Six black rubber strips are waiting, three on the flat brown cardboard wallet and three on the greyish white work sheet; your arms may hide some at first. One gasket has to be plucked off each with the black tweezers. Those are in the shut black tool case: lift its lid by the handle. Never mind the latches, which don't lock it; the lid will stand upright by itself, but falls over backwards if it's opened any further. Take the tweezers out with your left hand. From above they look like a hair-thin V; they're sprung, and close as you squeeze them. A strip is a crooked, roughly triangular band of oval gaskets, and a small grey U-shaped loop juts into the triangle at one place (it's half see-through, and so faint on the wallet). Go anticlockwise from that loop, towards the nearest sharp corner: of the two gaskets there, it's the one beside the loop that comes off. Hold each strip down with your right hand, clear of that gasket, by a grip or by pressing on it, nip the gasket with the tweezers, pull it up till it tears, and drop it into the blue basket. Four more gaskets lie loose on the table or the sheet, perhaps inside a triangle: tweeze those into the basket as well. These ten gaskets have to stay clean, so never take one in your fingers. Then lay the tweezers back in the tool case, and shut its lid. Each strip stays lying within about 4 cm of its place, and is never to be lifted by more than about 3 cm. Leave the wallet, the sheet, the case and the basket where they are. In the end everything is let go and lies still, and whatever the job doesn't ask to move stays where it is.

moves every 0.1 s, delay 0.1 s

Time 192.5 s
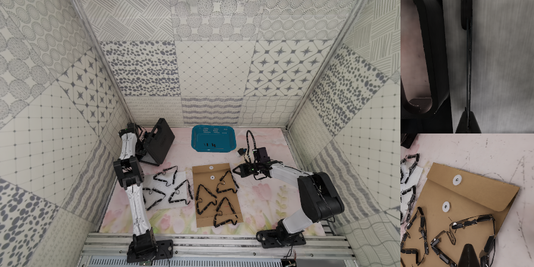C549 R542710362431568524570553548000 L408721401503599511596500473002

L500516501498500502500
L499515501
L499515501
L499515501
L499515501498500502500
L499515501498500502500
L499515501
L499515501
L499515501
L499515501
L499515501498500502500
L499515501498500502500
L499515501
L499515501
L499515501
L499515501498500502490
L499515501498500502498
L499515501498500502499
L499515501
L499515501
L499515501
L499515501498500502500
L499515501498500502500
L499515501498500502500
L499515501
L499515501
L499515501
L499515501498500502500
L499515501498500502500
L499515501498500502500
L499515501
L499515501
L499515501
L499515501498500502500
L499515501498500502500
L499515501498500502500
L499515501498500502500
L499515501498499502500
L498515502498497502500
L498516502498496502500
L497516502498495502500
L497517502498494502500
L497517502498493502500
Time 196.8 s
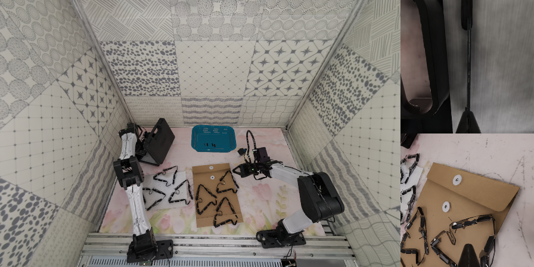C549 R542710362431568524570553548000 L407721401504599511596500474002

L497517502498492502499
L496518501498492502499
L497518500497493503499
L497518500497494503499
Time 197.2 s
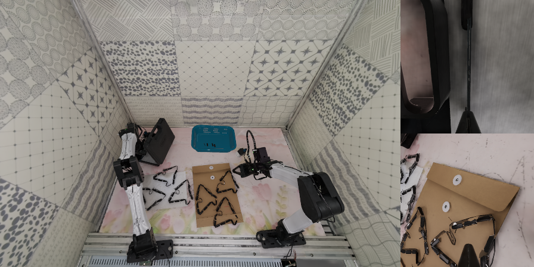C549 R542710362431568524570553548000 L407721401504599512597499477002

L497518500497495503499
L497518500497495503499
L497518500497495503499
L497517500497496503499
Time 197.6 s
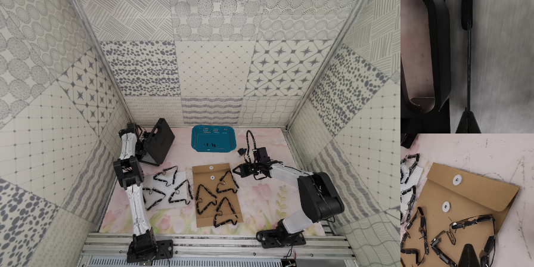C549 R542710362431568524570553548000 L407721401504599512597499478002

L497518500497496503499
L497518500497496503499
L497518500497496503499
L497517500497496503499
L497518500497496503499
L497518500497496503499
L497517500497496503499
L498512500498501502507
L500507500500506502500
L499504501501506503500
L499500502501506503500
L498499503502505503500
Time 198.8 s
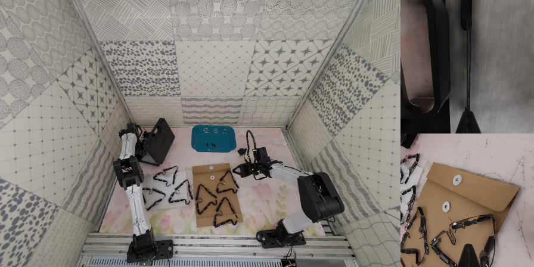C549 R542710362431568524570553548000 L408721401504599512597499477002

L498498503502504503500
L498498503501504503500
L497499503501503503500
L497498503501503503500
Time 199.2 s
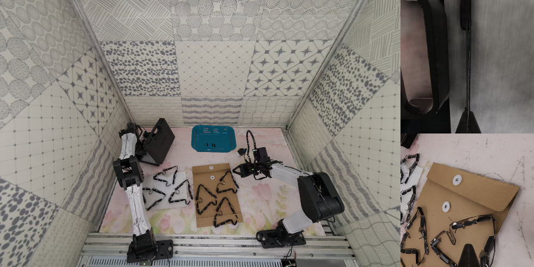C549 R542710362431568524570553548000 L408721401504599513597499476002

L497499503501503503500
L497498503501503503500
L497499503501502503500
L497498503501502503500
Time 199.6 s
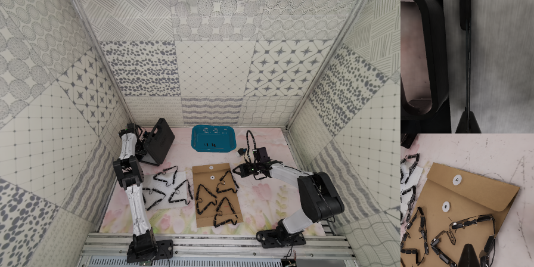C549 R542710362431568524570553548000 L408721401504599512597499474002

L497498503501501503500
L497499503501501503500
L497499502501500503500
L497499502
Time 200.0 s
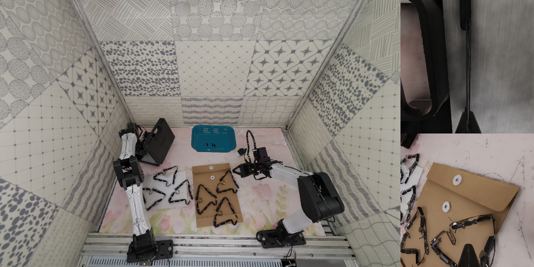C549 R542710362431568524570553548000 L408721401504599512596500473002

L498499501
L498499501
L498499501
L498499501
L498499501
L498499501
L498499501
L498499501
L498499501
L498499501
L498500501501500501514
L498501501500500501514
L497499504504499500509
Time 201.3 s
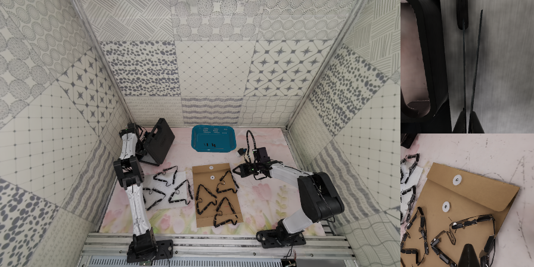C549 R542710362431568524570553548000 L408724400503599510596500472015

L496489510511498499500
L495488515519497496500
L495488519526497493500
L498487519532498490500
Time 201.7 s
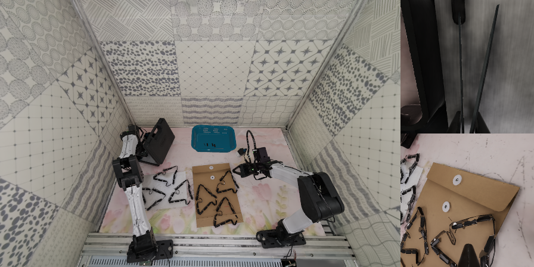C549 R542710362431568524570553548000 L408724400504598519596501472015

L499487518536499489500
L500490514532500491500
L502492511528500492500
L502496510519500495500
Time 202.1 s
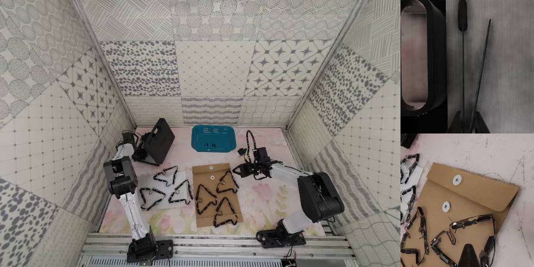C549 R542710362431568524570553548000 L408723399512589544596500473015

L500500509512500496500
L500500508507499497500
L500500503503499498500
hold
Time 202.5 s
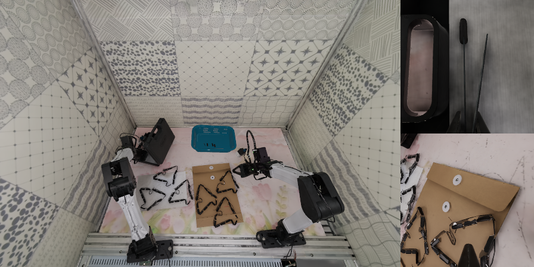C549 R542710362431568524570553548000 L408723402514584552596501472015

hold
hold
hold
hold
L499500498
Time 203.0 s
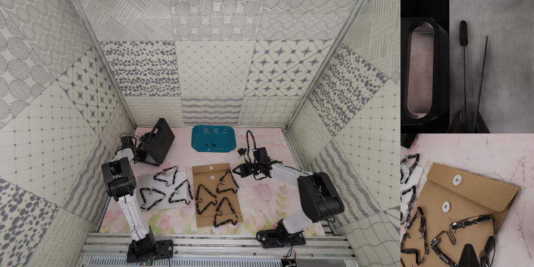C549 R542710362431568524570553548000 L408723402515583553596501472015

L499500498
L499500498
L499500498
L500500498
L501500498
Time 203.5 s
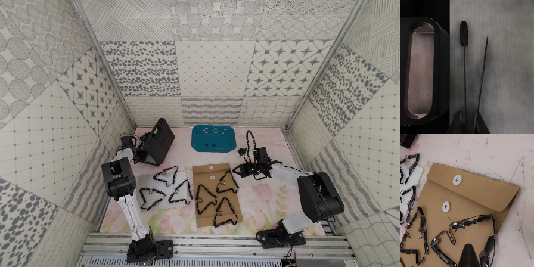C549 R542710362431568524570553548000 L408723402515583553596501473015

L501500498499500499495
L501500498499500499495
L501501498499500499495
L501501498499500500495
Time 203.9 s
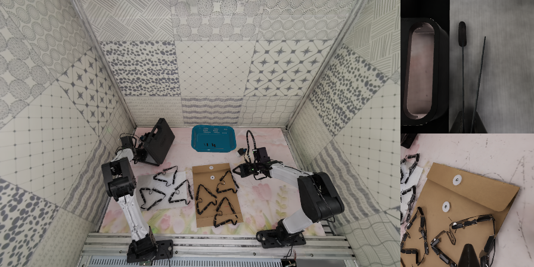C549 R542710362431568524570553548000 L408723402515583553596500473010

L500501498499500500495
L500501498499500500495
L500501498
hold
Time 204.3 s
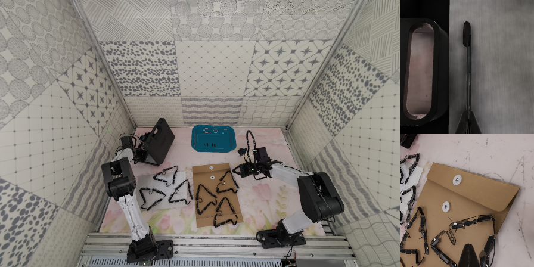C549 R542710362431568524570553548000 L408723402515583553596500473002

hold
hold
L500500499500500500507
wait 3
L499483502503500501500
L498465505507500503500
R498493501503499501500 L496447505511500503500
R497487501506498501500 L494429506515501503500
R492491499509494499500 L490407503522506499500
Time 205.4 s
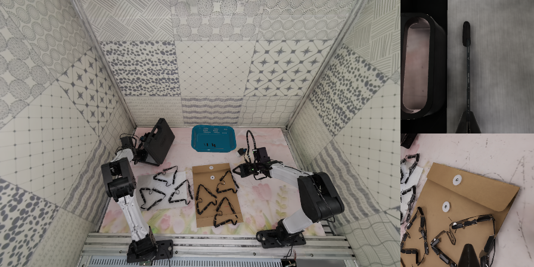C549 R542710362431568524570553548000 L409721399516585551596498473002

R486495497511491497500 L485387503530510496500
R482501494513487494500 L487375496535515495500
R479506492515485493500 L495372490537519496500
R479507492517483491500 L510376484538523499500
